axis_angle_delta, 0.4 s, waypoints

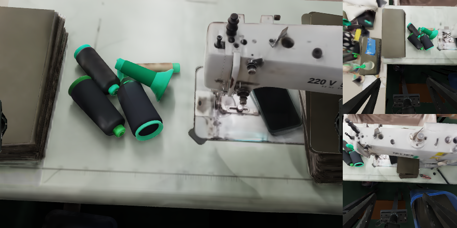R 273 -275 318, 50 -1 -86, 0 -100 1, 95. L 273 269 311, 49 -2 -87, -1 -100 2, 95. Camera -1 -4 849, 48 0 -88, 0 -100 0

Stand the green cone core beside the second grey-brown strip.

left position: 2.5 -1.4 -1.6; rotation: -0.60 0.40 0.69 6.6
